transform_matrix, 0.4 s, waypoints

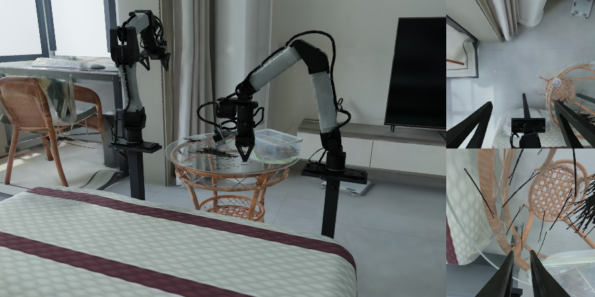R -30 -90 30, 1 -2 -100, 95 31 0, 25. L 273 446 300, 44 -1 -90, 1 -100 1, 94. Camera -1223 -476 447, 89 35 -29, 37 -93 1
right matrix: -0.308 0.951 0.009 -0.030 0.951 0.308 -0.020 -0.090 -0.021 0.002 -1.000 0.030; gripper: 0.025
left matrix: 0.898 0.010 0.440 0.273 0.015 -1.000 -0.008 0.446 0.439 0.014 -0.898 0.300; gripper: 0.094

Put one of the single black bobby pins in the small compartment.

right matrix: -0.302 0.953 0.004 -0.031 0.953 0.302 0.001 -0.086 0.000 0.004 -1.000 0.002; gripper: 0.024
